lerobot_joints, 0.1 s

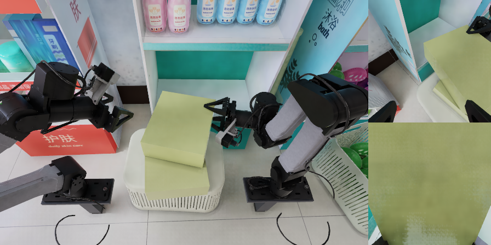R joints 17 92 9 75 -59 -96, 218 -96 137, 23 97 -7, 5 6 100, 69. L joints -42 33 46 -49 5 0, 160 167 247, 55 -60 -59, -71 -71 6, 91. Camera -245 -2 724, 59 -2 -81, -2 -100 2
{"right_j1.pos": 17.2, "right_j2.pos": 92.0, "right_j3.pos": 8.6, "right_j4.pos": 74.7, "right_j5.pos": -59.2, "right_j6.pos": -96.2, "right_grip.pos": 75, "left_j1.pos": -41.6, "left_j2.pos": 32.9, "left_j3.pos": 46.2, "left_j4.pos": -48.8, "left_j5.pos": 5.3, "left_j6.pos": -0.4, "left_grip.pos": 99}

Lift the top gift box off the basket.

{"right_j1.pos": 16.6, "right_j2.pos": 78.2, "right_j3.pos": 10.9, "right_j4.pos": 55.0, "right_j5.pos": -63.4, "right_j6.pos": -96.2, "right_grip.pos": 31, "left_j1.pos": -18.7, "left_j2.pos": 45.7, "left_j3.pos": 57.5, "left_j4.pos": -57.1, "left_j5.pos": 37.4, "left_j6.pos": 4.8, "left_grip.pos": 100}
